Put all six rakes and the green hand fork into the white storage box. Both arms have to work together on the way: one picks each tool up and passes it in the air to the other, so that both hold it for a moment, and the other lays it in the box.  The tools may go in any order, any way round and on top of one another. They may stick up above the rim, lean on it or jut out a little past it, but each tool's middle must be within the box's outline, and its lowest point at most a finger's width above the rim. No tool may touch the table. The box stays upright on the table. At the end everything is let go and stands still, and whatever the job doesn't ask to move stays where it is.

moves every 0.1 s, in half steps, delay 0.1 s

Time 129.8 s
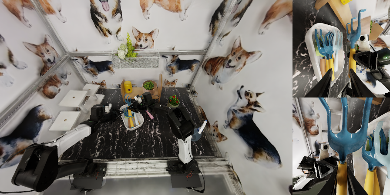C549 R465664361405530503530595505021 L455667349565549558550415517038

R458470502494496539490 L500460487508520468500
R464478500492496535490 L497464488507518469500
R471486497491496534490 L500468487507518469500
R477484494492496532490 L503472487505518471500
R481484495494496533490 L502478488504518473500
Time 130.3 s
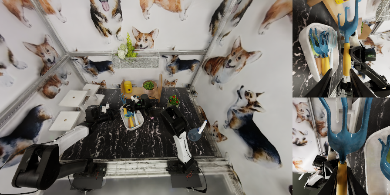C549 R457661362401511501511599500021 L453663348575537555536408513038

R487484494496496527490 L502480491504516475500
R487484494496496530490 L505480491503516474500
R485480496497496533490 L508478491504516473500
R484478497497496536490 L506480492503516471500
R490478497497498529490 L505480494505514478500
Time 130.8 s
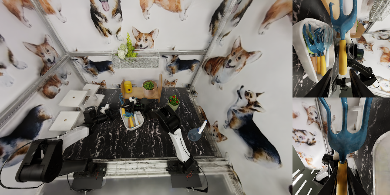C549 R454662362400495499495600494021 L452662347581526552524404512038

R498476496501500518490 L505480494505512484500
R504472498504502514490 L505478494508510491500
R506478502505504509490 L503484493505508494500
R505484504504504508490 L502492494501508496500
R503488505503504505490 L502494494501508496500
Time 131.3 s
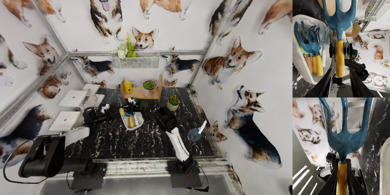C549 R453660361401487497487599492021 L453660347584520550518402509038

R503492505502504504490 L502496494501506496500
R502498504 L503496497
R502500504
R500502503
R500504503
